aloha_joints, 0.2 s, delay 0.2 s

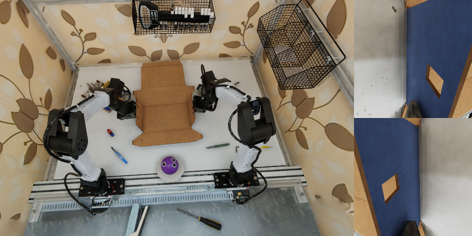R joints 15 104 73 -48 -25 19, 338 -141 72, 6 45 -89, -2 -89 -45, 0. L joints -13 102 69 -47 25 -20, 329 154 66, 5 -45 -89, 6 -89 45, 0. Camera -141 -33 889, 48 -2 -88, -6 -100 -1
[-0.227, 1.781, 1.206, -0.814, 0.445, -0.343, 0.00, 0.263, 1.814, 1.276, -0.836, -0.429, 0.340, 0.00]

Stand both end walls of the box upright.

[-0.269, 1.772, 1.229, -0.750, 0.466, -0.384, 0.00, 0.312, 1.823, 1.305, -0.785, -0.451, 0.388, 0.01]
